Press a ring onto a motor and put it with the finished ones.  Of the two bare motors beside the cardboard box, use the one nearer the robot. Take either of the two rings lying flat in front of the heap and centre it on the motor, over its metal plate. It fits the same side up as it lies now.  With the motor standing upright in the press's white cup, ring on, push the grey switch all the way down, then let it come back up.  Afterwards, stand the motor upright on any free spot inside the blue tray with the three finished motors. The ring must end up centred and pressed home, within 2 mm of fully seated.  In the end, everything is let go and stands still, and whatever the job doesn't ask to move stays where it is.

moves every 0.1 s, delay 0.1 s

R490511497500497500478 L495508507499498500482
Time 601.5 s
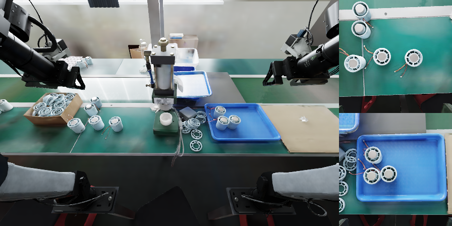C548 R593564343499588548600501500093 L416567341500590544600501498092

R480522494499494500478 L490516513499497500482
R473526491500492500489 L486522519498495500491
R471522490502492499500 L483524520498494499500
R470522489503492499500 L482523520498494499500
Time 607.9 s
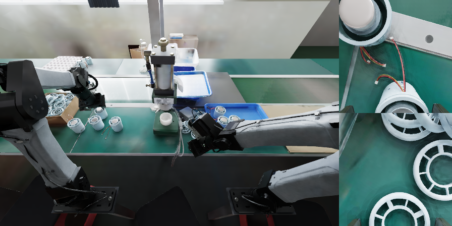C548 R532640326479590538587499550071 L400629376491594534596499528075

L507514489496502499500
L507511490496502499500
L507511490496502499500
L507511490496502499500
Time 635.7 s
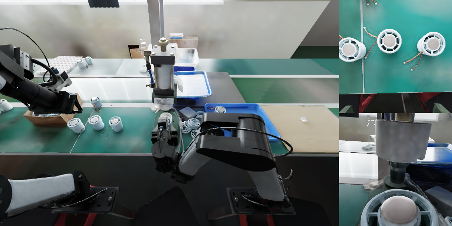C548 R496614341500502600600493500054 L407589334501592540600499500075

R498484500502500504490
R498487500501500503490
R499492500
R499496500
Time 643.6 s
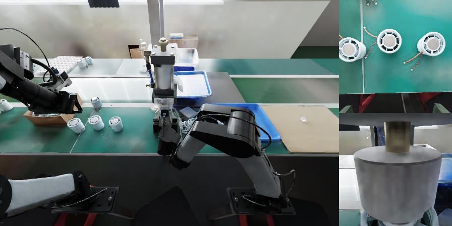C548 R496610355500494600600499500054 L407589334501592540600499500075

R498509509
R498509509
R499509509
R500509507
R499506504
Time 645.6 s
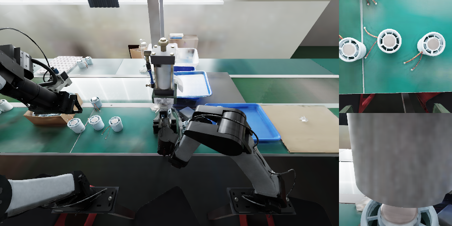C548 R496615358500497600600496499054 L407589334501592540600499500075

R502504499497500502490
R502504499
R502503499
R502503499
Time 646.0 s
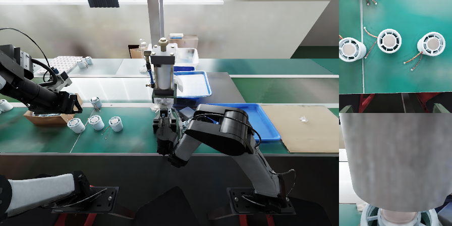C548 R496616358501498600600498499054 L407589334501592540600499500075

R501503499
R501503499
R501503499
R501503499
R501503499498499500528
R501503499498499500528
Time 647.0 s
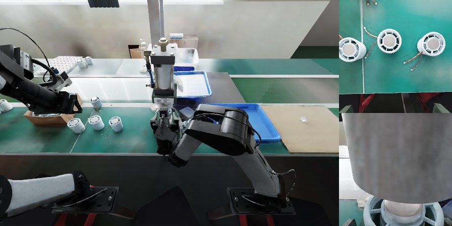C548 R496618358500500600600496500081 L407589334501592540600499500075

R502495486
R501492473
R505490463496498501500
R506490455492496501500
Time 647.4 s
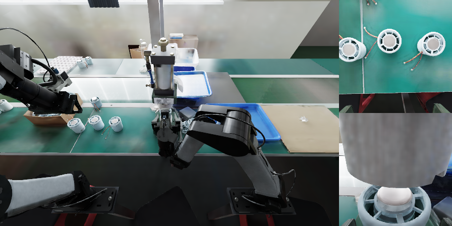C548 R497618355499502600600494501081 L407589334501592540600499500075

R510487457490496505500
R522486470489495508500
R532489481487495509500
R527493490489494509500
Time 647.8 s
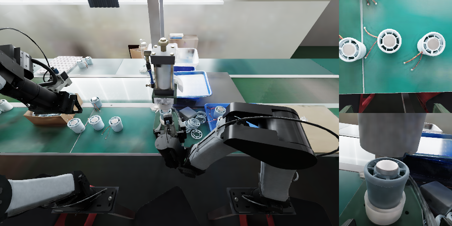C548 R505615341493519598599487510081 L407589334501592540600499500075

R527495498488493509500
R531500503485492505500
R530502504486492503500
R525500509484490503500
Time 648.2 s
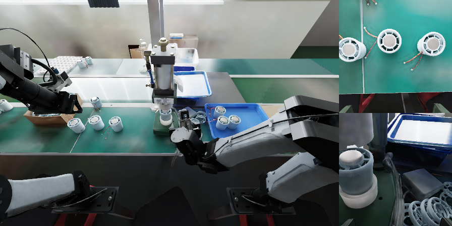C548 R516614341488531594599492515081 L407589334501592540600499500075

R524505513481487499500
R519507522479486498500
R509507526478483498500
R494506532479482497500
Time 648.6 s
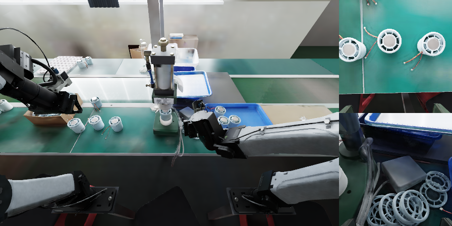C548 R531618348485556582597494522081 L407589334501592540600499500075

R482498536484482499500
R478499532487484499500
R482504526489486498500
R484503523492489498500
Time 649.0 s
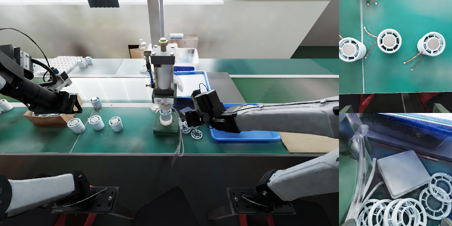C548 R529619357478570567594498533081 L407589334501592540600499500075

R486501522494491498500
R488501519496492498500
R490500518497494498500
R492501516498495498500
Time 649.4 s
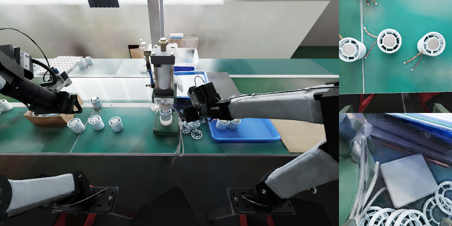C548 R528619362475575561593500538081 L407589334501592540600499500075

R493501516498495498500
R494501516498496498500
R493502517498496498500
R493501514499496498500
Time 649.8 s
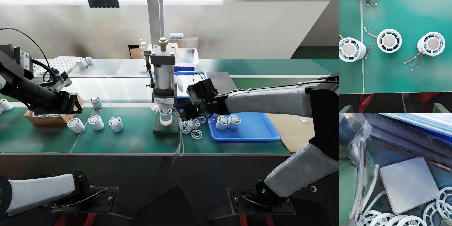C548 R527620365475578558592500540081 L407589334501592540600499500075

R494501511500497498500
R495500509500497498500
R496500509
R496500509
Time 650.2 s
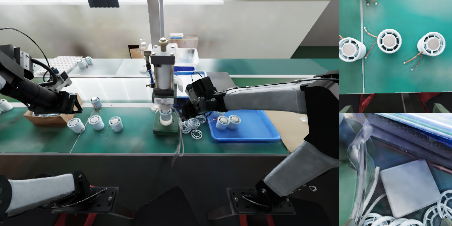C548 R526620365475579556591500541081 L407589334501592540600499500075

R496501509
R497501506
R499501503
R499499502
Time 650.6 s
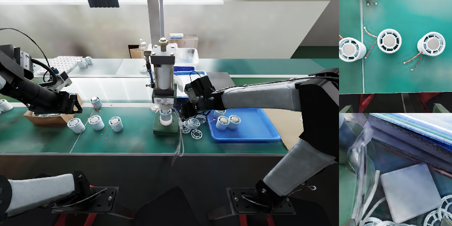C548 R526620367475579556590499543081 L407589334501592540600499500075

R499499502
hold
hold
hold
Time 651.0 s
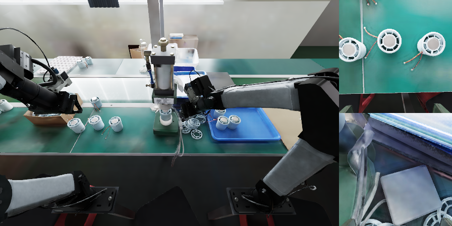C548 R525620367474579556590499543081 L407589334501592540600499500075

hold
R499506504500500500460
R497513508500500500460
R495518511500500500460
R495519511500500500460
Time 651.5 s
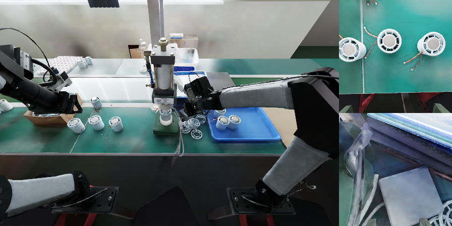C548 R525624369475579556590499543031 L407589334501592540600499500075

R495517510501500501471
R496515509501500501495
R497510505
R499511503
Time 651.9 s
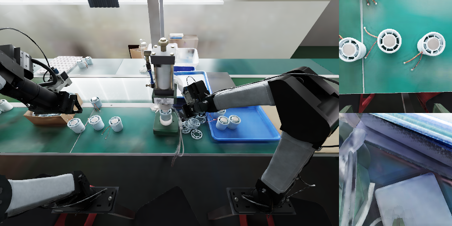C548 R523629372474579556591499543000 L407589334501592540600499500075

R499510503
R499509501
R501510498
R501510497
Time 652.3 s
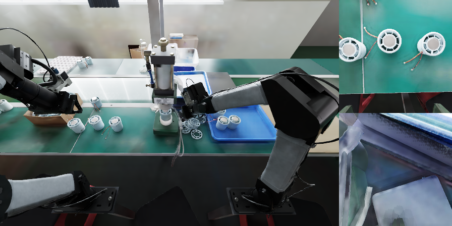C548 R523631373474578557591499542000 L407589334501592540600499500075

R502512495
R503515493
R504517491
R505519490497500498500
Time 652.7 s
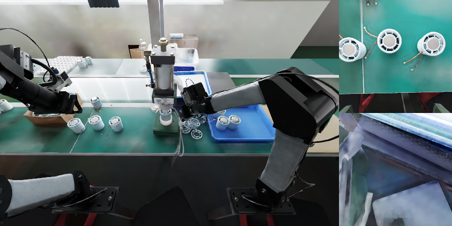C548 R522631375473576559591500542000 L407589334501592540600499500075

R506519489496500498500
R506519488496500497500
R506519488496500497500
R507519488496500497500
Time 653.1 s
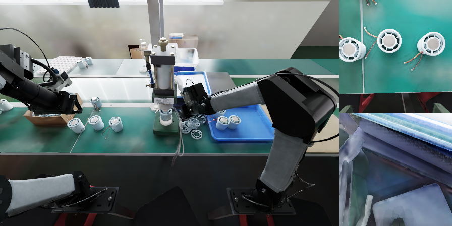C548 R522631375473576559591500542000 L407589334501592540600499500075

R506519487496500497500
R507518487495500497500
R506518487495500497500
R505515489496500497500
